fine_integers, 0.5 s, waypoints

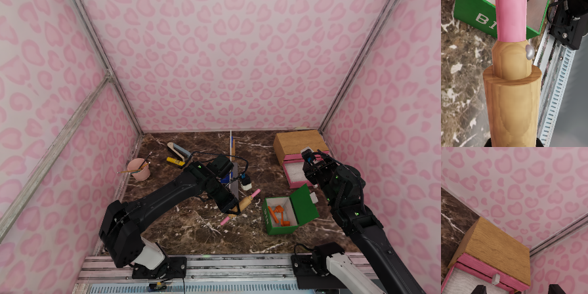R 297 -275 313, 98 1 -19, 13 -74 66, 47. L 155 11 187, -24 -56 -80, -81 -34 48, 27. Camera -114 59 873, 64 1 -77, -1 -100 -2
29658,-27501,31258,19758,7730,16369,4744,15458,1077,18685,21501,-12651,1109,2717

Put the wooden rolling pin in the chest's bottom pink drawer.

27821,-23995,38297,17136,8297,18123,4788,15137,868,19068,21278,-12507,1086,1676
